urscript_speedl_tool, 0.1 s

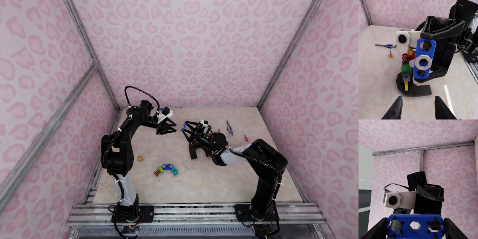R 27 627 492, -81 -25 53, -28 96 2, 67. L -37 643 500, 94 35 -4, 0 -12 -99, 41. Camera 872, -1 75 66, 100 1 0

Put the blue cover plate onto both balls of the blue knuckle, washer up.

speedl(in_tool([0.000, 0.000, 0.000, 0.00, 0.00, 0.00]), a=5) # right
rq_move(185) # right
speedl(in_tool([0.008, 0.003, -0.001, 0.00, 0.07, 0.10]), a=5) # left
rq_move(141) # left
